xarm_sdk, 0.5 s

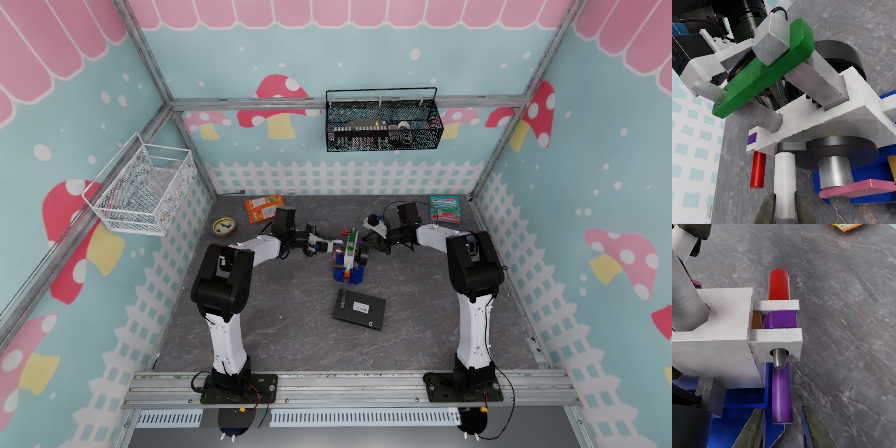R 449 -65 63, 15 86 -49, 98 -19 -3, 24. L 414 53 118, 19 -91 -36, -70 13 -70, 12. Camera -125 46 876, 63 -1 -78, -1 -100 0
right.set_servo_cartesian([449.1, -64.8, 62.6, -176.8, -60.5, 76.3])
right.set_gripper_position(221)
left.set_servo_cartesian([414.4, 53.3, 118.4, -116.9, -37.9, -150.9])
left.set_gripper_position(105)

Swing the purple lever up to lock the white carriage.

right.set_servo_cartesian([452.6, -58.5, 59.5, -177.6, -60.7, 76.8])
right.set_gripper_position(220)
left.set_servo_cartesian([414.4, 53.3, 118.5, -116.9, -37.8, -150.9])
left.set_gripper_position(0)
